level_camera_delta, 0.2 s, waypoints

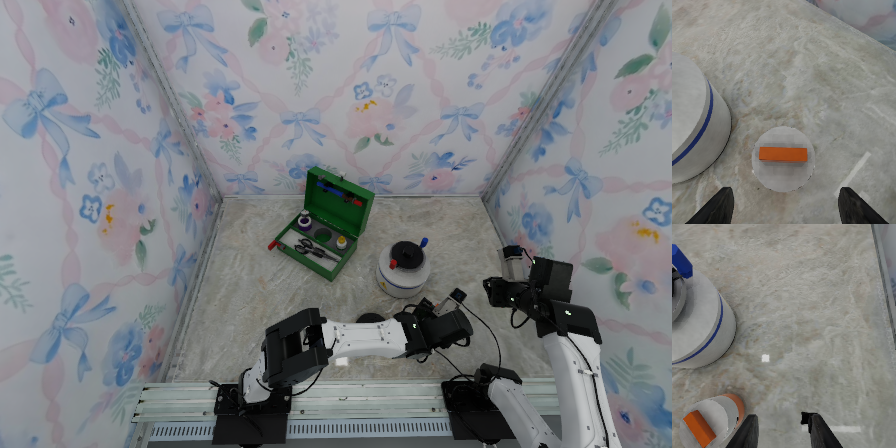R 426 684 332, -1 76 65, 100 0 1, 34. L 295 756 274, 53 64 55, 72 1 -70, 70. Camera 902, 1 79 61, 100 -1 0

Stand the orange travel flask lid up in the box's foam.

R499501500499499501501 L509505506500500500499
